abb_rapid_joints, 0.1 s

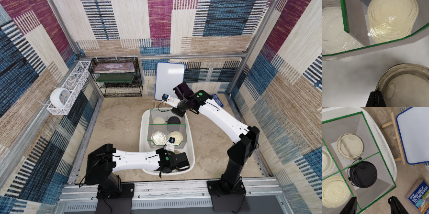R joints 38 102 108 -62 5 -29, 369 -45 262, 48 27 -84, 82 -48 31, 39. L joints -79 93 61 -46 -34 -58, 156 10 104, 57 -7 -82, -26 -96 -10, 3. Camera -138 43 891, 64 0 -77, -3 -100 -2
T_ROB_R: MoveAbsJ [37.5,102.3,108.4,-62.2,4.9,-28.5], vmax, fine, tool0;
T_ROB_R: g_MoveTo 38.8;
T_ROB_L: MoveAbsJ [-78.6,92.9,61.3,-45.6,-34.4,-57.7], vmax, fine, tool0;
T_ROB_L: g_MoveTo 2.9;

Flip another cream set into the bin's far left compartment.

T_ROB_R: MoveAbsJ [36.1,101.9,111.5,-64.9,-0.3,-25.2], vmax, fine, tool0;
T_ROB_R: g_MoveTo 39.0;
T_ROB_L: MoveAbsJ [-79.2,88.1,68.5,-50.1,-35.9,-58.3], vmax, fine, tool0;
T_ROB_L: g_MoveTo 0.0;
